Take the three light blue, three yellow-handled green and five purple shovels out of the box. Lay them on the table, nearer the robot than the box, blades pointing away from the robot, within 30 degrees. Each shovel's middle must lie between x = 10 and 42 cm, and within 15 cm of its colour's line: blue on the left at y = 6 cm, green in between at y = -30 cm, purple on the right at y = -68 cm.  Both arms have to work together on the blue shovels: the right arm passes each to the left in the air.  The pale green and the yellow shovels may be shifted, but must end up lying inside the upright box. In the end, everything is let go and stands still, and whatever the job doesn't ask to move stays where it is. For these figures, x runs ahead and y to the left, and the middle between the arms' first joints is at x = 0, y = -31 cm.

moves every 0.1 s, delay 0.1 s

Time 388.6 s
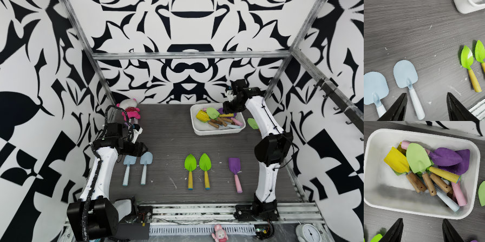C552 R567674403490590542598500522053 L449683344540583540590471468055

R514516500493484502495
R524532501489474503487
R528549501485466505489
R520561502486465506488
R510563502489466508493
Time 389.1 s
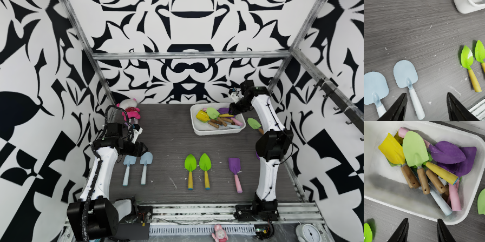C552 R577682406480593531591507540038 L449683344540583540590471468055

R490557503493475507500
R476548509497483506500
R480525508501489503500
R489510505502493500500
R497503501501495500500
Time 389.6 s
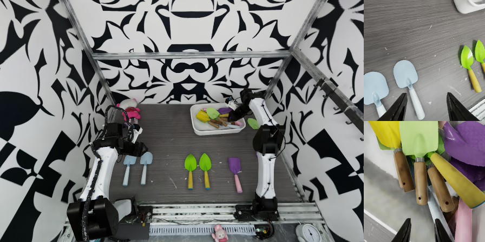C552 R578701408469594517581516557033 L449683344540583540590471468055

R498502500500497500500
R498502499500497500500
R498502499
R498502499
R498502499
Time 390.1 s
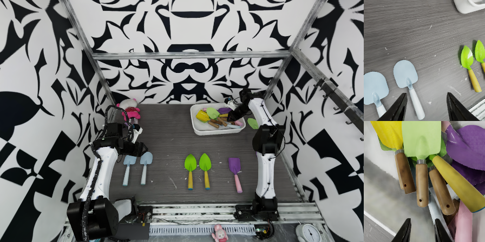C552 R577701409469593518579515559033 L449683344540583540590471468055

R498502498
R498502498
R498502498
R498503498
R498502498
R498502498
R498503498
R491509500500498501500
R485516503501499501500
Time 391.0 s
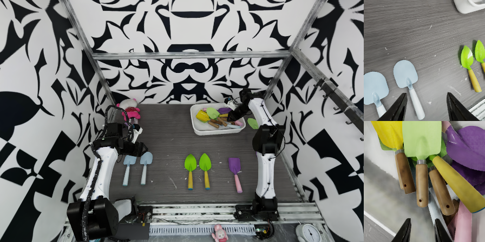C552 R577701409469593518579514560033 L449683344540583540590471468055

R482526504501499501505
R480528506502499501505
R482529507502499501500
R487530508501500500500
R491526508
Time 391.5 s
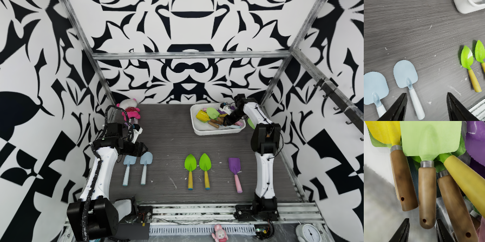C552 R572712409469593517578515561037 L449683344540583540590471468055

R492527506
R494523502
R494518500
R500510501
R505505503499500500500
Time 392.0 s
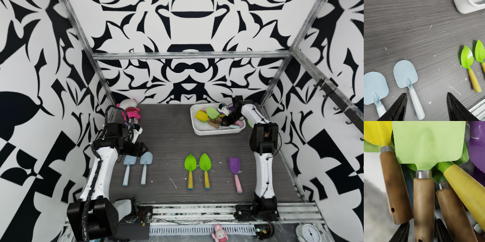C552 R571716411468593519578514561037 L449683344540583540590471468055

R506506503498500499490
R506506502498500500490
R505506501498500500467
R505507499498500500473
R505507499498500499477
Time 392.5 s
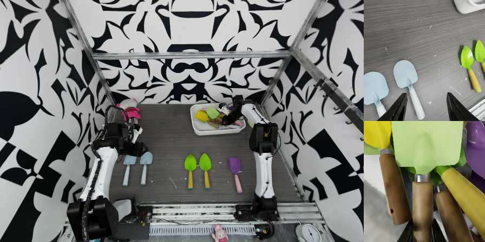C552 R571716412468593519578515561024 L449683344540583540590471468055

R505507499498500499478
R505507499498500499478
R506491494
R507476488500500499490
R508459486501500499490
R507443485503500499490
R505433487504499499490
R503431489505499499490
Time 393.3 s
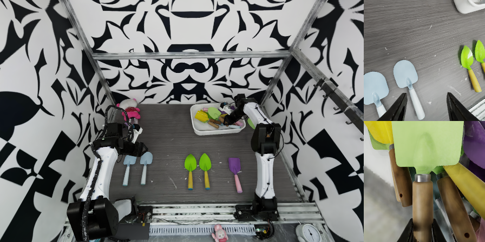C552 R572709408468593518579516560024 L449683344540583540590471468055

R503443491503499499490
R503458488499499499490
R501478489497499499490
R498495491496499499490
R498507493495499499490
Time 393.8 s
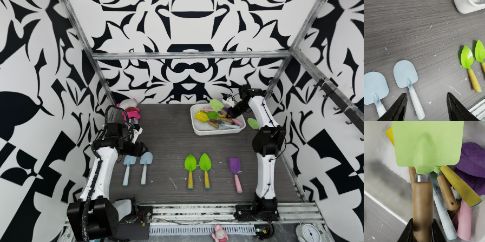C552 R572692407468592521578513561023 L449683344540583540590471468055

R499507495497499500490
R500506498
R500505499
R499503500
R498503500
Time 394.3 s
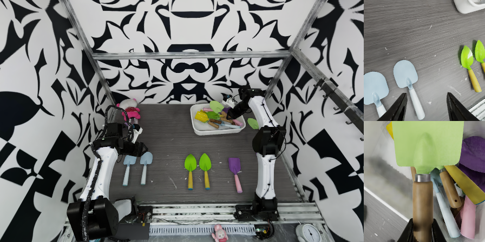C552 R572693405468593518578515560023 L449683344540583540590471468055

R498503500
R498503500
R498503500
R499503500
R499503500
R498503500
R498503500
R499503500
R486503501501503499490
R472503503503507499490
R455508505504512500490
R440502509507514503490
R433499515511518506490
R433500519511522508490
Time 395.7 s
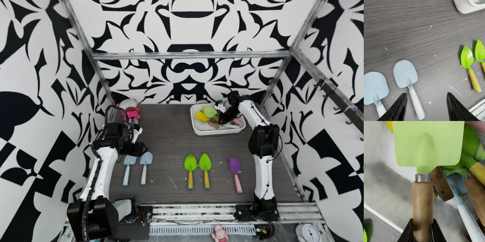C552 R558703403470594516583517553023 L449683344540583540590471468055

R446512520509522508490
R456521521507520507490
R476529518506515505490
R490536516504510502490
R499534514503507501490
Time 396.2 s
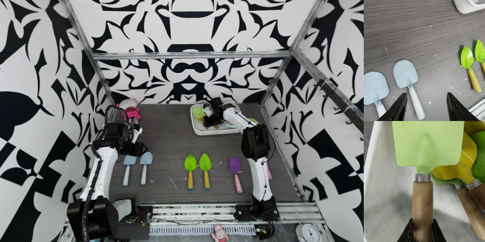C552 R538712404467591526590521539023 L449683344540583540590471468055

R500526512503505500490
R500513511503503500514
R501508508502503499513
R502508506501502499512
R502509504
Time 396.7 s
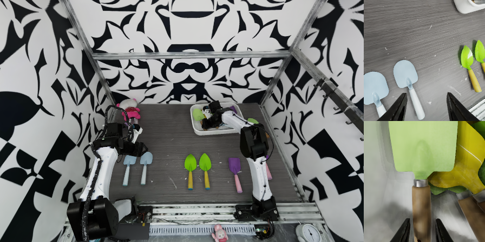C552 R538717406467590529591522536035 L449683344540583540590471468055

R502509504
R503509503
R510487500501502498500
R518465498502502499500
R518444497504501497500
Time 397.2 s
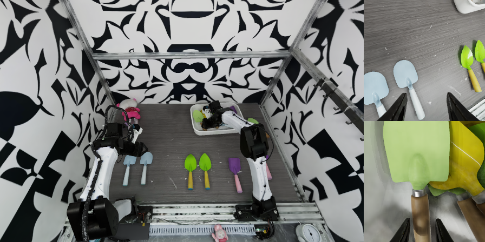C552 R538717406467590529591522536035 L449683344540583540590471468055

R515424499508500496500
R520412500511501494500
R530413498511503491500
R545424492508507489511
R558434490506510487511
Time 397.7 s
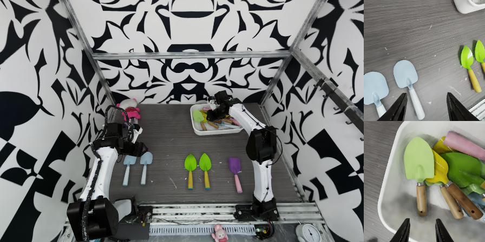C552 R544692406470588537592516535038 L449683344540583540590471468055

R562444489505511487511
R559448489505510487506
R548454490504508489507
R540457491504507490500
R522479494501504494500
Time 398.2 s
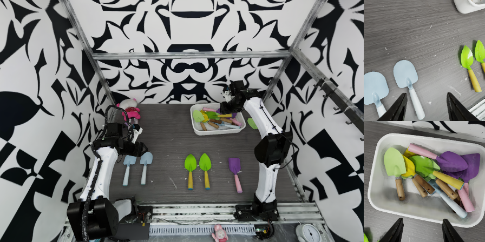C552 R564674404485589544597504524054 L449683344540583540590471468055

R507499496498501497500
R500505497498500498500
R500503498
R501503499
R501503499
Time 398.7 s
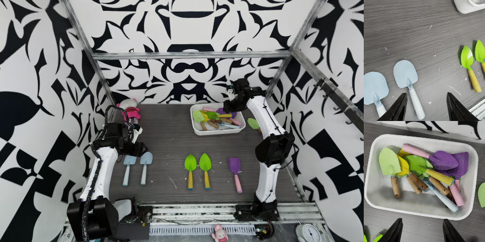C552 R567671404488589544598502522055 L449683344540583540590471468055

R501501500
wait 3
R503503504501493491500
R505505508503487484500
R507508513503478477500
R507511516503472472500
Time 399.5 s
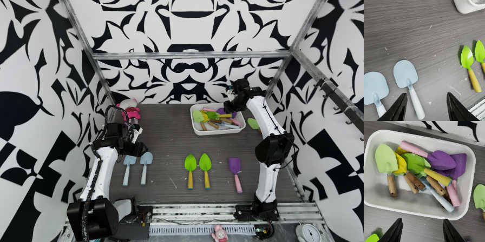C552 R568672404492589544596495528055 L449683344540583540590471468055

R509513518502467469495
R510514517501464466495
R511512519501462465494
R511511519500461465500
R511512520498461465500
